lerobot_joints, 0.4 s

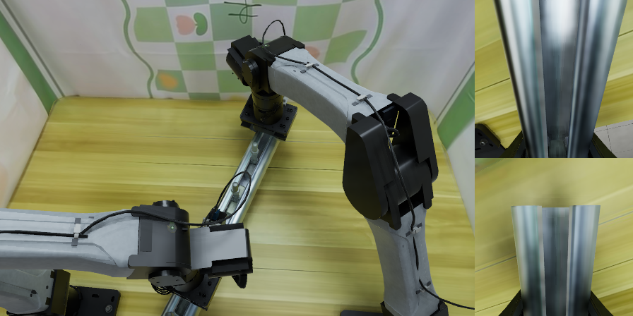R joints 36 128 112 -70 8 56, 383 -62 77, 15 -7 -99, -34 -94 1, 53. L joints -79 88 61 -62 0 -60, 48 58 79, 0 0 -100, -33 -94 0, 53. Camera -52 -44 695, 50 7 -86, 9 -100 -3
{"right_j1.pos": 36.3, "right_j2.pos": 128.1, "right_j3.pos": 112.4, "right_j4.pos": -69.6, "right_j5.pos": 8.5, "right_j6.pos": 55.6, "right_grip.pos": 57, "left_j1.pos": -78.9, "left_j2.pos": 88.4, "left_j3.pos": 60.7, "left_j4.pos": -62.4, "left_j5.pos": 0.2, "left_j6.pos": -59.5, "left_grip.pos": 57}

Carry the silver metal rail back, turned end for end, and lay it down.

{"right_j1.pos": 31.7, "right_j2.pos": 121.1, "right_j3.pos": 111.2, "right_j4.pos": -70.9, "right_j5.pos": 9.3, "right_j6.pos": 65.0, "right_grip.pos": 13, "left_j1.pos": -67.4, "left_j2.pos": 81.1, "left_j3.pos": 59.2, "left_j4.pos": -64.7, "left_j5.pos": -0.5, "left_j6.pos": -33.2, "left_grip.pos": 13}
